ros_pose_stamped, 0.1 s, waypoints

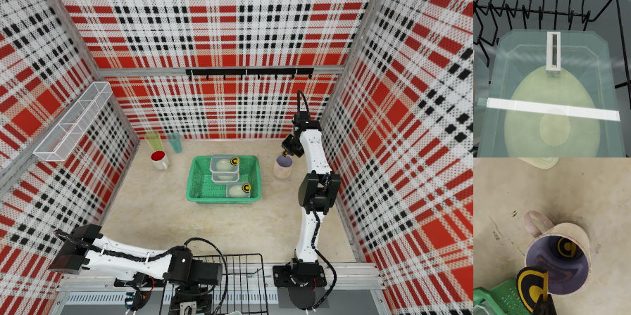R 486 -322 179, 34 5 -94, -63 -73 -27, 2. L -137 72 93, -70 -4 -72, -8 100 2, 80. Camera -123 -72 866, 65 1 -76, 0 -100 -1
right_pose: {position: {x: 0.4865, y: -0.3216, z: 0.1794}, orientation: {x: -0.918, y: 0.355, z: -0.151, w: 0.086}}
right_gripper: {position: 0.0020}
left_pose: {position: {x: -0.1366, y: 0.0716, z: 0.0925}, orientation: {x: 0.044, y: -0.926, z: 0.005, w: 0.376}}
left_gripper: {position: 0.0796}

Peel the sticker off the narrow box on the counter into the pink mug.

right_pose: {position: {x: 0.4880, y: -0.3199, z: 0.1665}, orientation: {x: -0.921, y: 0.352, z: -0.142, w: 0.090}}
right_gripper: {position: 0.0000}
left_pose: {position: {x: -0.1568, y: 0.0596, z: 0.0616}, orientation: {x: 0.049, y: -0.916, z: 0.056, w: 0.394}}
left_gripper: {position: 0.0697}
